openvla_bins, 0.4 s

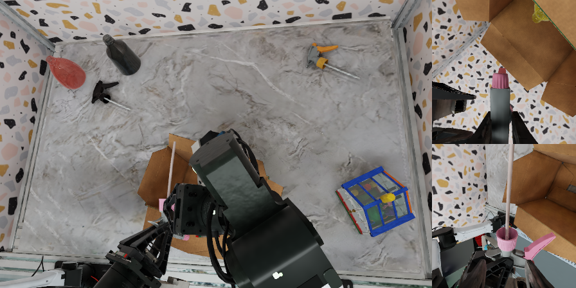R -57 103 487, -61 12 78, 79 18 59, 44. L -89 146 518, 54 -64 55, -61 16 78, 20. Camera 844, -17 -27 -95

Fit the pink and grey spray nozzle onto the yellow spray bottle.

158 128 107 152 140 134 125 126 124 120 112 135 124 0
